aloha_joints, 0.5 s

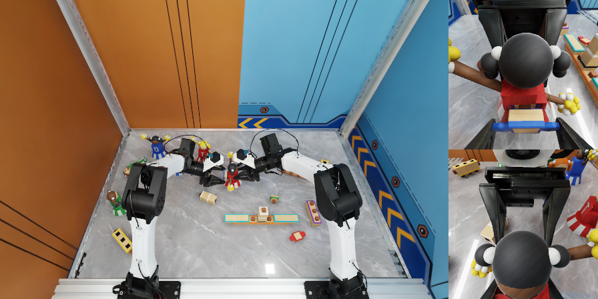R joints 23 125 91 -24 -54 -52, 410 13 97, -2 86 -50, 100 2 -1, 40. L joints -12 123 83 -27 64 65, 410 68 84, -1 -91 -41, -100 1 0, 63. Camera -122 63 883, 64 0 -77, 0 -100 0
[-0.201, 2.153, 1.446, -0.473, 1.109, 1.132, 0.68, 0.393, 2.176, 1.593, -0.415, -0.936, -0.901, 0.43]

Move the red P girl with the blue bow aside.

[-0.229, 2.168, 1.453, -0.461, 1.141, 1.128, 0.24, 0.417, 2.175, 1.596, -0.396, -0.955, -0.893, 0.00]
